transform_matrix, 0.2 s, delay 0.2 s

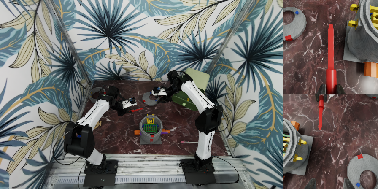R 377 -61 219, -5 65 -75, 98 18 10, 35. L 322 135 161, 14 -62 -77, -98 -18 -3, 13. Camera -99 68 890, 61 -2 -79, -1 -100 2
right matrix: -0.202 0.978 -0.049 0.377 0.733 0.184 0.655 -0.061 0.649 0.096 -0.754 0.219; gripper: 0.035
left matrix: 0.126 -0.983 0.137 0.322 -0.759 -0.185 -0.625 0.135 0.639 -0.025 -0.769 0.161; gripper: 0.013

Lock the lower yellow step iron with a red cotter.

right matrix: -0.185 0.980 -0.071 0.369 0.739 0.186 0.647 -0.061 0.647 0.067 -0.759 0.217; gripper: 0.036
left matrix: -0.006 -0.999 0.032 0.301 -0.820 -0.013 -0.573 0.126 0.573 -0.030 -0.819 0.139; gripper: 0.000
